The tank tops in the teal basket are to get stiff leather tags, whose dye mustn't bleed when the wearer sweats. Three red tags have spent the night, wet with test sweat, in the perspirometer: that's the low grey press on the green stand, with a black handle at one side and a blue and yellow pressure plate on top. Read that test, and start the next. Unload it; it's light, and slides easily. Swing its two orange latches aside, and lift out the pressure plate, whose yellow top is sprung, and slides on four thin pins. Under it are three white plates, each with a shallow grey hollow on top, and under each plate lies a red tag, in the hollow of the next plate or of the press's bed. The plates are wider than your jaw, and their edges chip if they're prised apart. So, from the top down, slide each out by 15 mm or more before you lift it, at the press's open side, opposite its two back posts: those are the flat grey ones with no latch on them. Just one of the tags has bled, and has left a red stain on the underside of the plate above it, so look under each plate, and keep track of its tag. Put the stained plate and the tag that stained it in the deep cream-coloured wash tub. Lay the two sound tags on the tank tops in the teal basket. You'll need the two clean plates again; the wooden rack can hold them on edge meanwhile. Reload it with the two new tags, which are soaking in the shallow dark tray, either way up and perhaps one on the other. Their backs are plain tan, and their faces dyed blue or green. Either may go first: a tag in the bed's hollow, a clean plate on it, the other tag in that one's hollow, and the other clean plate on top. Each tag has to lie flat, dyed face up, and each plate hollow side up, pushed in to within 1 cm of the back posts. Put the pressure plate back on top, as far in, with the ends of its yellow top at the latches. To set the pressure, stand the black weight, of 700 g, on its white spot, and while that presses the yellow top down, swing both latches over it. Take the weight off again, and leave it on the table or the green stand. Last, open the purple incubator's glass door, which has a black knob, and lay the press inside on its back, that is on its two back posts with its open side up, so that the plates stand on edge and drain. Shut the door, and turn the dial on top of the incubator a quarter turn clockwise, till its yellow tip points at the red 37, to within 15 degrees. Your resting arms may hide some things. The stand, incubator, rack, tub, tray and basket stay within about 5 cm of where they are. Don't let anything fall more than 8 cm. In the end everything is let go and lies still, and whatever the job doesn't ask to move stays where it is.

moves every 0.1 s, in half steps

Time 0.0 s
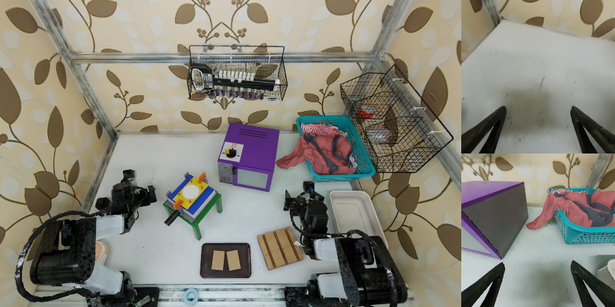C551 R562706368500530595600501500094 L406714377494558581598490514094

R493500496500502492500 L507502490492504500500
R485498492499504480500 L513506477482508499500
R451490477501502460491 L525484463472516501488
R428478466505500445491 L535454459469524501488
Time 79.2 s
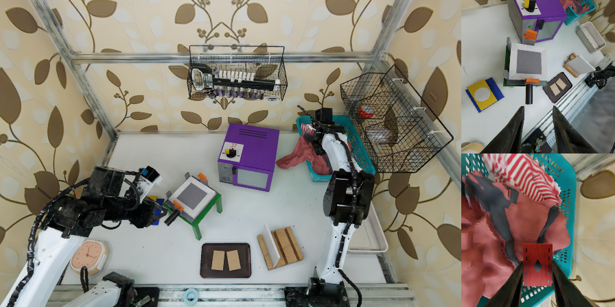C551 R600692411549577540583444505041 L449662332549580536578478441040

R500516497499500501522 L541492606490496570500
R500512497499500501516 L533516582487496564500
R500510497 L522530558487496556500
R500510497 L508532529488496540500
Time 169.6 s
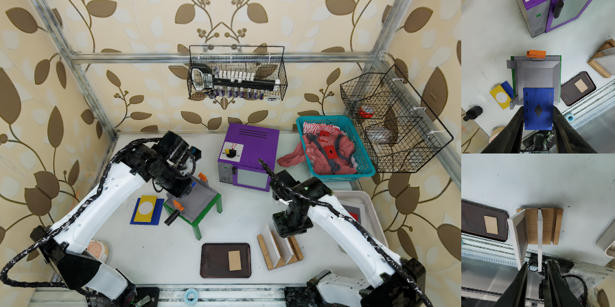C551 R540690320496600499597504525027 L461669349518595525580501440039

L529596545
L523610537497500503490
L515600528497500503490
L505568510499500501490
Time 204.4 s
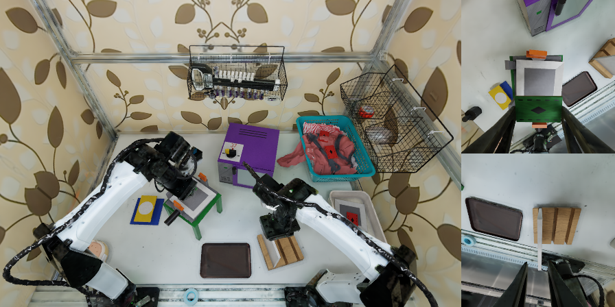C551 R530690318493600497597507525027 L461672350517596523580500441063

L533596544500500500490
L526588534500500500490
L511558518503500500490
L503538506503500500490
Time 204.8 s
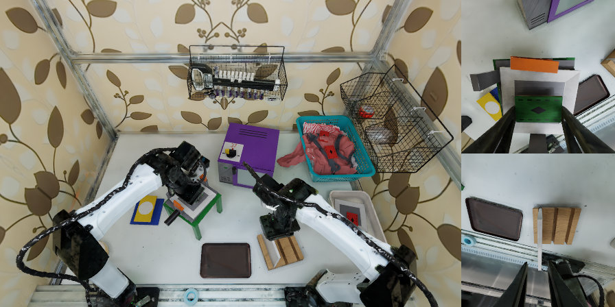C551 R530690318493600497597507525027 L464686353514597519580500440063

L500520503
L500508503
L500500506
hold
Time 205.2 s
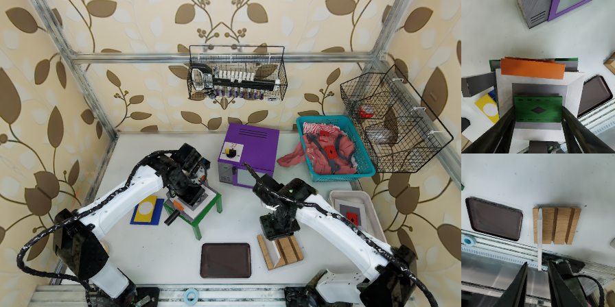C551 R530690318493600497597507525027 L464688353514597520580501440063

hold
hold
hold
hold
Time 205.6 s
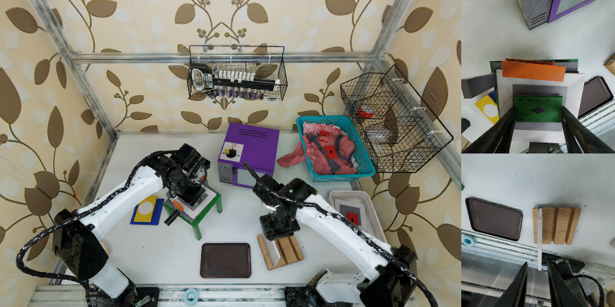C551 R530690318493600497597507525027 L464688353514597521580501440063

hold
hold
hold
hold
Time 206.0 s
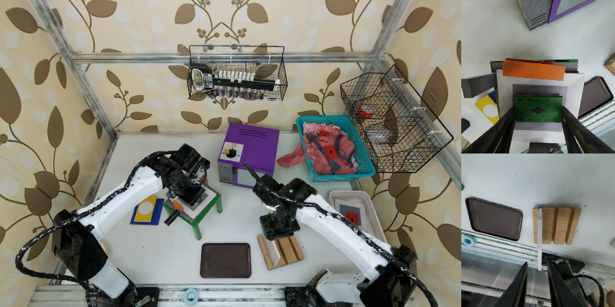C551 R530690318493600497597507525027 L464688353515597521580501440063

R495514506503500503500 L499500499499500501515
R492528512507500504500 L499500499499500501515
R492550512507498504500 L499500499499500501511
R497568506506498503500
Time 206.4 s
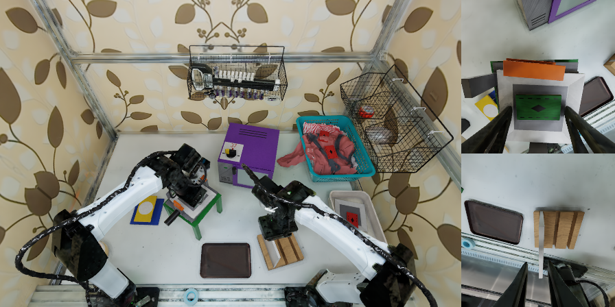C551 R529694319492600498596508525027 L464688353515597521580501440077

R501560501 L494490492496500502500
R504544498504500501500 L489480485493500505500
R504520498 L489448482493500505500
R506510497503500500500 L488420481493500505500
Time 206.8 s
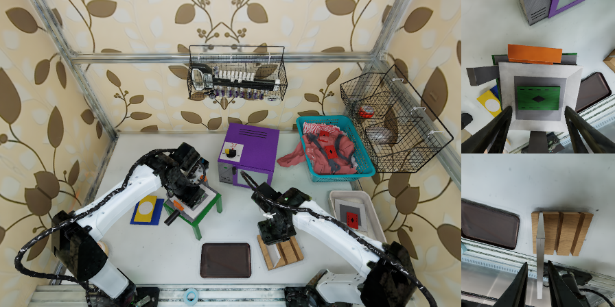C551 R529701318492600498596508526027 L463683351513597519580501440077

R507506495 L488400481497500500481
R507506495 L479404473497500500481
R507506495500500497473 L476422467497500500477
R507506495501500499473 L477432468499502499486
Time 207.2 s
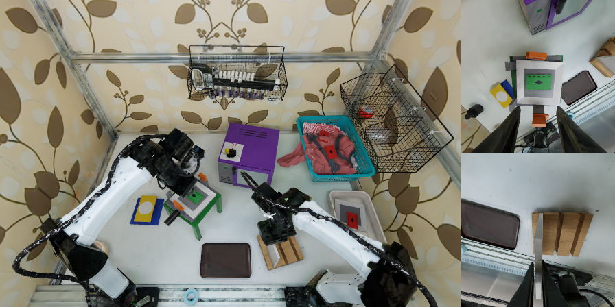C551 R529701318492600498596508526009 L461668349514597521581501441048

R507506495501500499491 L488448478503502497488
R507506495500500497494 L494454486505502494495
R511492491497500494494 L498468493504502496500
R515476487494500492493 L501476499504502496500
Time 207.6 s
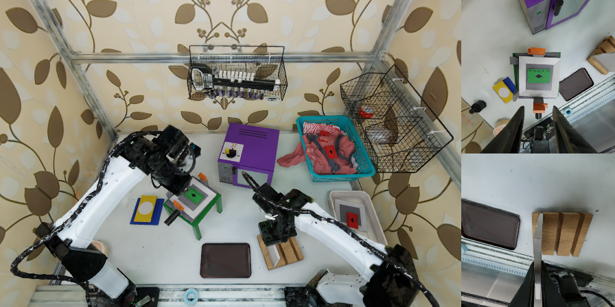C551 R529700318491600499596509526008 L460663347515596522581501441040

R511442491501492493493 L503484500
R508410494510484495493 L503488500
R492398506536462503493 L504488501
R477404514556444510493 L504488501
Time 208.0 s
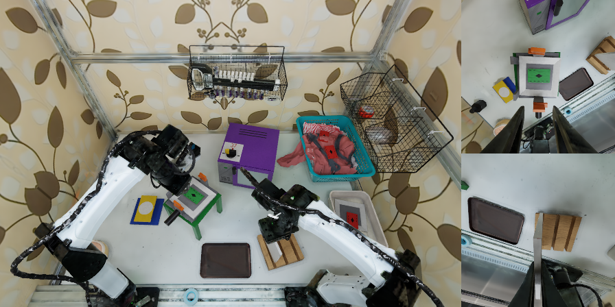C551 R528690318491599507593506537008 L460663347515596522581501441040

R464416516567434515493 L503488500
R454422523574432519493 L503490500
R444430535580436522493 L503494500
R438440538582438523493 L501494501
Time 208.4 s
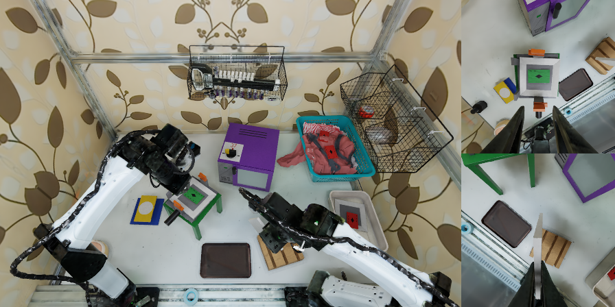C551 R524681317475591534573495568008 L460662347515596523580501440040

R435440538585440523493
R431434537587440526493
R428424531590440529493
R428416526593442531493
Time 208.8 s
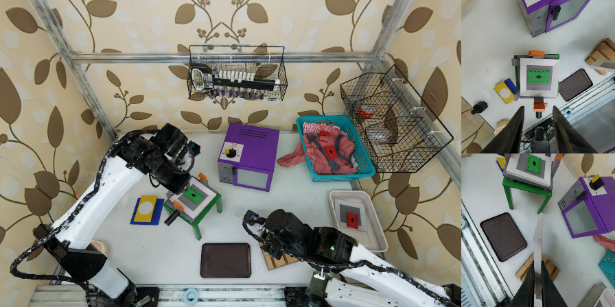C551 R518679319454571553550472582008 L460661348516596524580501440040

R426406522596442534493
R424398517599444534493
R420388516602448534493
R418378512603448535493
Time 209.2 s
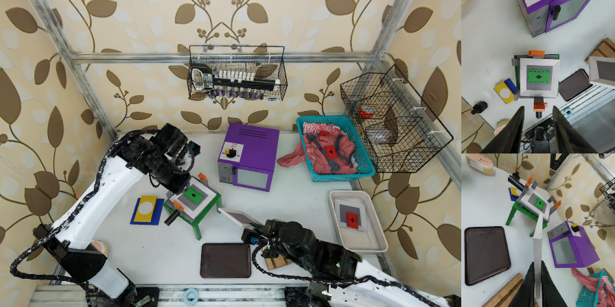C551 R510675321433543561531441575008 L460661348516596524580501440040

R420378511601454532493
R427376509599460534493
R431394519578472533493
R436418525558480529493
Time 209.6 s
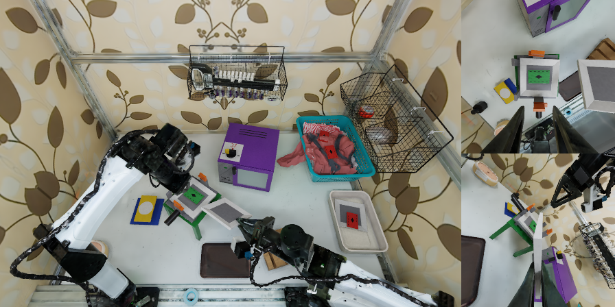C551 R501672324421519558521419555008 L460661348516596523580501440040

R447442525534488523493
R463454520518492519493
R478452509512494519493
R487448505511496518493
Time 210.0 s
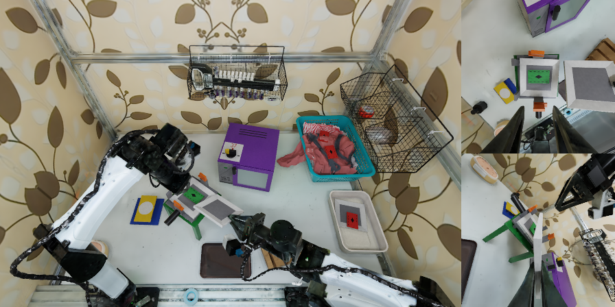C551 R496675327420518557518416552008 L460661348516596523580501440040

R492448500511496518493
R492452500509496517493
R492452500509496517493
R492454500509496517493
R492454500509496517493
R492454500509496517493
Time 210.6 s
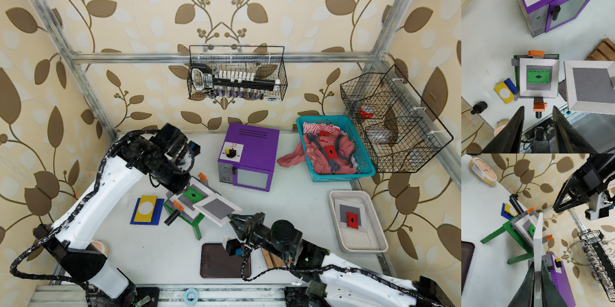C551 R495673327419516557520416551008 L460661348516596523580501440040

R492458500508496515493
R494466500506498511493
R497474500503498508493
R499482501
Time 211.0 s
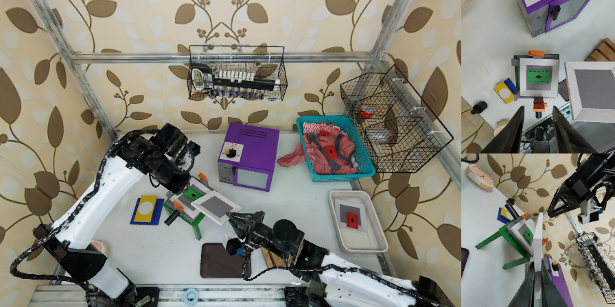C551 R495670327418511556523416549008 L460661348516596523580501440040

R499486501
R499488501
R500490500
R500492500
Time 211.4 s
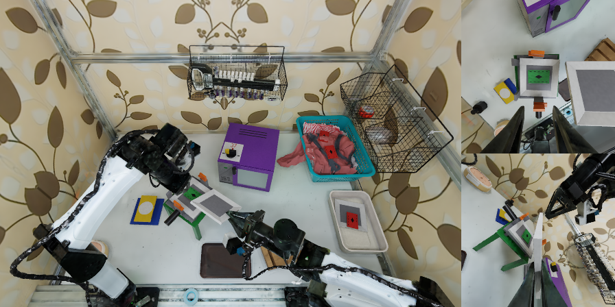C551 R494669327418509556524416548008 L460661348516596523580501440040

hold
hold
hold
hold
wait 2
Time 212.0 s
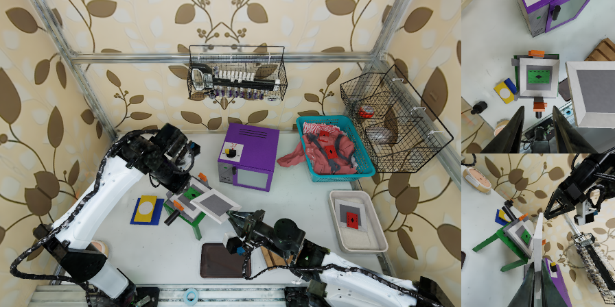C551 R494668327418509556524416548008 L460661348516596523580501440040

hold
hold
hold
hold
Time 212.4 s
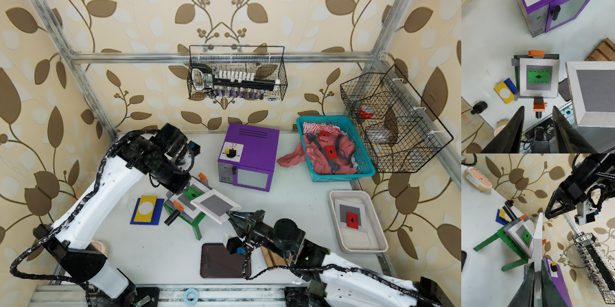C551 R494668327418509556524416549008 L460661348516596523580501440040

hold
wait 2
R488494508504500504493
R477488517506500508493
R460492529507498510493
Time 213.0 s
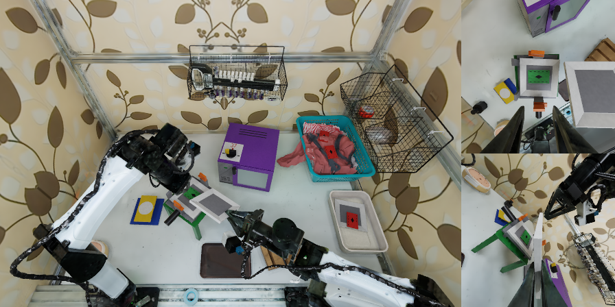C551 R493668328418509556524416548008 L460661348516596523580501440040

R451492536509498511493
R449496540509498511493
R449494540509498511493
R448486542515498511493
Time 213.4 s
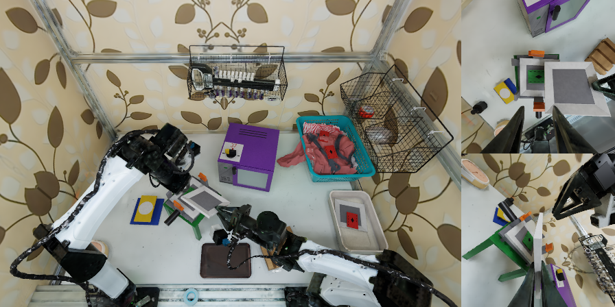C551 R484674335418510556523416550008 L460661348516596523580501440040

R445492542519498509493
R462508536534498493493
R479522526546498480493
R494524519551498474493
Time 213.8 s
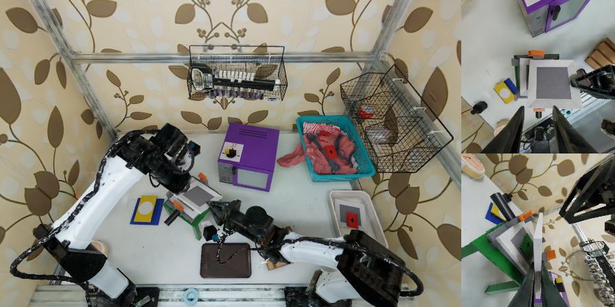C551 R478678341418509557518410540008 L460661348516596523580501440040

R496526513553500472493
R500532506548500471493
R503536500545500468493
R506540497541500470493
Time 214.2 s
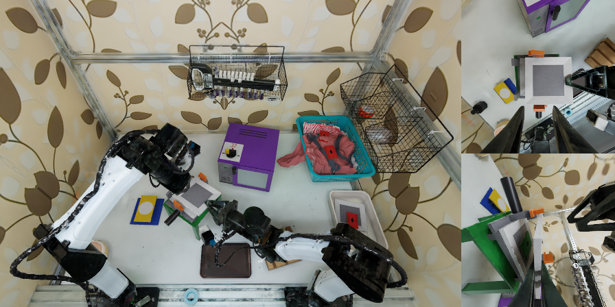C551 R477680342418507557506402520008 L460661348516596523580501440040

R508544497538502470493
R508542497529502475493
R510540495520504481493
R510534495512502487493
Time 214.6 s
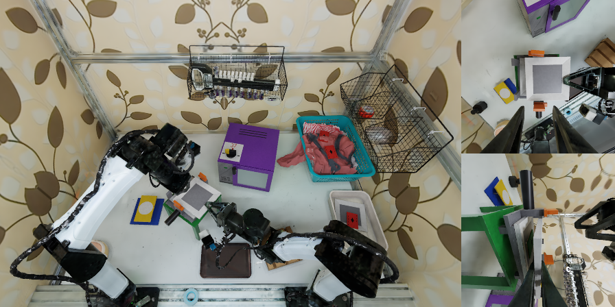C551 R477683343419507558497400507008 L460661348516596523580501440040

R508532494505502491493
R508528494502502491517
R508526494501502493517
R508528494501502493514
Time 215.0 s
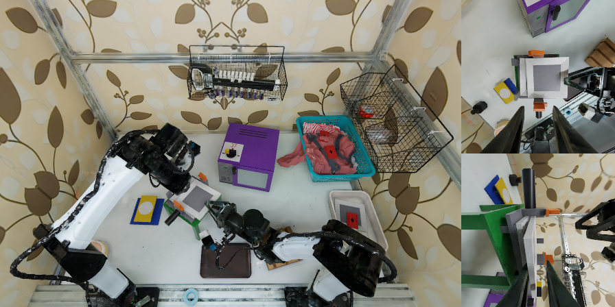C551 R477683343419506558496400506023 L460661348516596523580501440040

R508528494501502493500
R507528493500500492500
R504522496498500493500
R515516489
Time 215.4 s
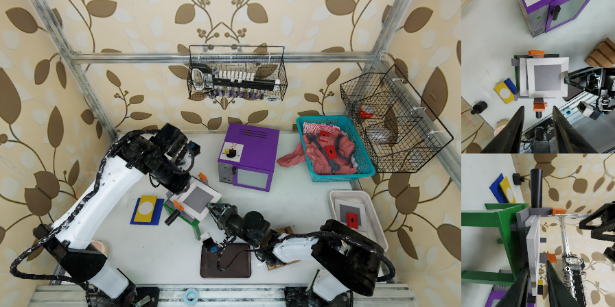C551 R478686342419508559494400505024 L460661348516596523580501440040

R527518479497500494500
R552514464491502492500
R569496452488502492500
R580492462467514500500
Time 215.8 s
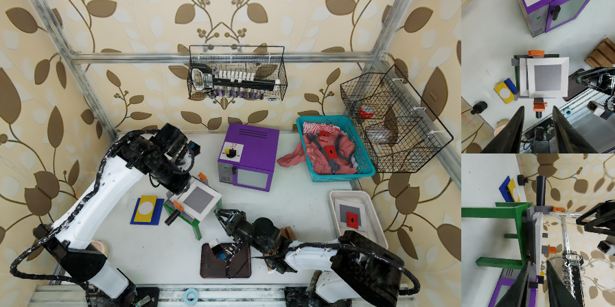C551 R486685336420509559493400506024 L460661348516596523580501440040

R584506476445526504500
R581530498421540512500
R578548509406548517500
R574552517402552521507
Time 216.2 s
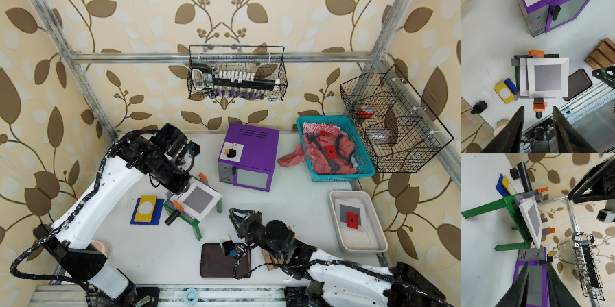C551 R496682334427517566505405530024 L460661348516596523580501440040

R573538518402556524507
R573526515406558528506
R577522514406560528500
R578522506408560530500
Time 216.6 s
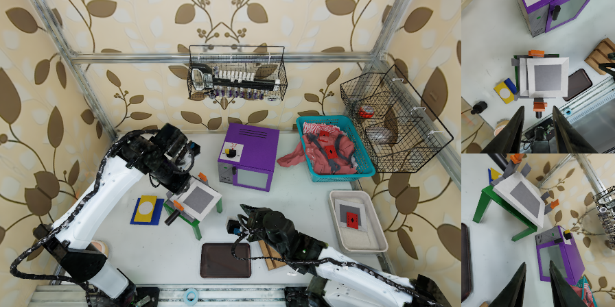C551 R506683338443540572532431565032 L460661348516596523580501440040

R579520499408560530500
R576516491411560529500
R570514486411560529500
R564514483414558529500 L511506500503496503494
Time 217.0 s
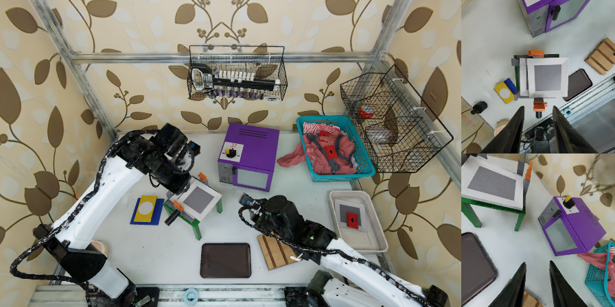C551 R516682341457559568562464570032 L460661348516596523580501440039

R563516482415558528500 L521512498504492504494
R554510482427550523500 L553530489507488510482
R543502483440542521500 L583546481511486515485
R529498486458528516500 L607560475511488518480
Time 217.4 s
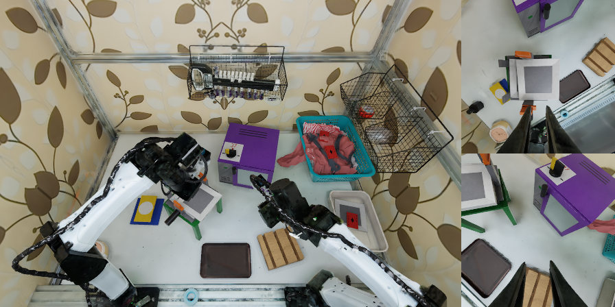C551 R523682343466574558581491559032 L469664343512596525580505440017

R521494489474520511500 L614570479509488519487
R512494490482510508500 L590582490509490514487
R508492488487506505500 L569582498510494507495
R507492490490504505500 L540576504510494501500
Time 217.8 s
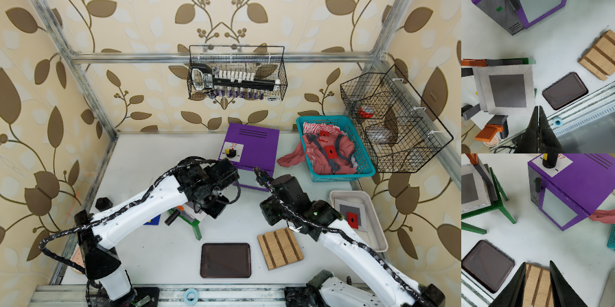C551 R525682343467577555584497555032 L484677337505597525579512439000

R505492488492504503500 L526572510508496500500
R504492490493502505500 L512558508506496503500
R504492490493502505500 L504544501504498504500
R504492493494502503500 L503522503506498503500
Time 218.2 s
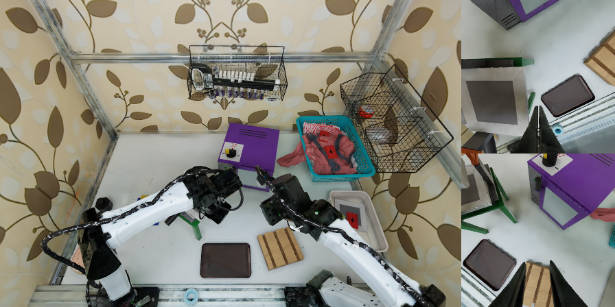C551 R525681342466577554584499554032 L484687337503597525579513441000

R504496493 L503514503506500503500
R501498496 L502504504506500503500
L500504503506500503500
L499504501504500504500
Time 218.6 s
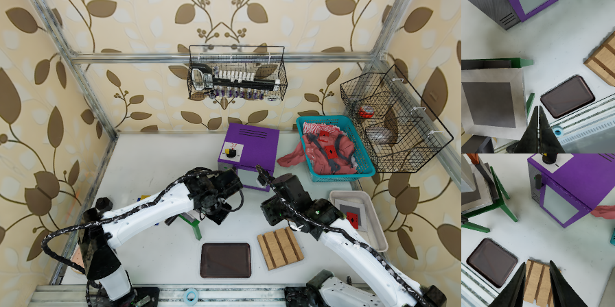C551 R525681341466578552584500554032 L485687338504597526580513441000

L499504501504500504500
L499504501
L499504501
hold
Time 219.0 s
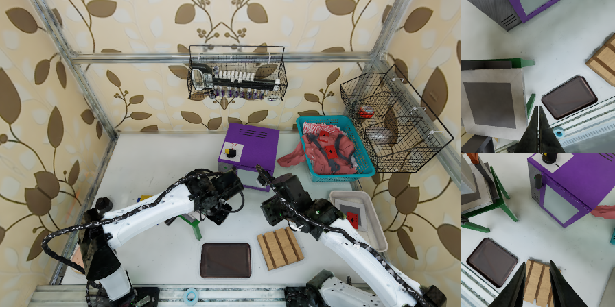C551 R525681341466578552584500554032 L485687338503596527579515441000

hold
hold
L493502505
L488502510500502500500
L478502518
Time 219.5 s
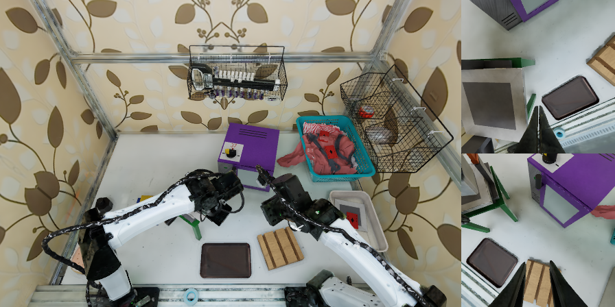C551 R525681341466578552584500554032 L484689338502596527579515441000

L473498524
L467492527
L467486527501504496500
L473486521501504496500
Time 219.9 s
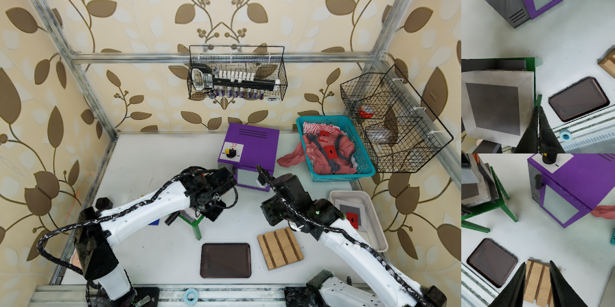C551 R525681341466578553584500554032 L479689342500596528580516442000

L477488517
L486492509
L492492503498502496500
L497490500
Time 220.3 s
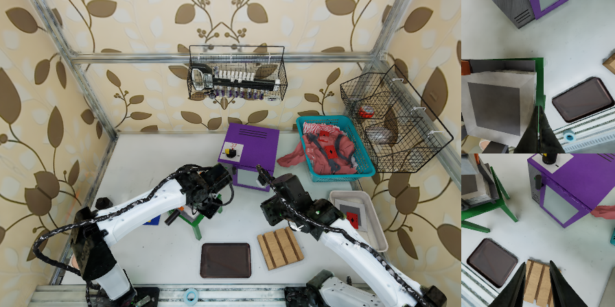C551 R525681341466578553584500554032 L477689344500596528579517442000

L497490500
L494478495497502497500
L491466486494502500500
L487438485494504497514
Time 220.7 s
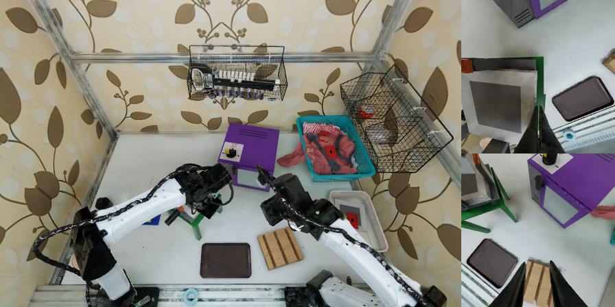C551 R525681341466578553584500554032 L476688343500596527579516441002

L482414487493506493508
L457410499491510483521
L427414509489512476515
L415428509491510478521
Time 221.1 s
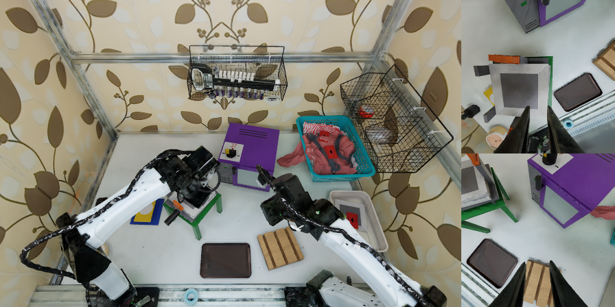C551 R525681341466578553584500554032 L468675346507596525581509441027

L429438506493508478512
L460454502496508483510
L479468502498506487500
L496478499498506490500
